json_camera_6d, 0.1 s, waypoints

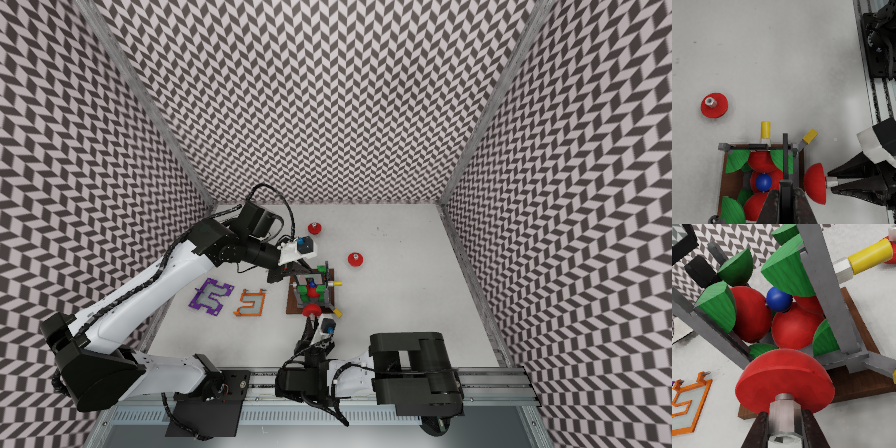R -74 301 681, -16 -56 81, 89 27 37, 18. L -80 121 581, 72 40 56, 3 79 -61, 7. Camera 799, -1 -63 -77
{"right": {"position": [-0.074, 0.301, 0.681], "rotation": [0.431, -0.778, -0.456, 0.887, 0.274, 0.371], "gripper": 0.018}, "left": {"position": [-0.080, 0.121, 0.581], "rotation": [0.689, -0.458, -0.562, 0.030, 0.792, -0.609], "gripper": 0.007}}

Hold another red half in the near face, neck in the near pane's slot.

{"right": {"position": [-0.074, 0.284, 0.675], "rotation": [0.470, -0.734, -0.490, 0.872, 0.299, 0.389], "gripper": 0.005}, "left": {"position": [-0.081, 0.127, 0.577], "rotation": [0.677, -0.473, -0.564, 0.016, 0.775, -0.632], "gripper": 0.000}}
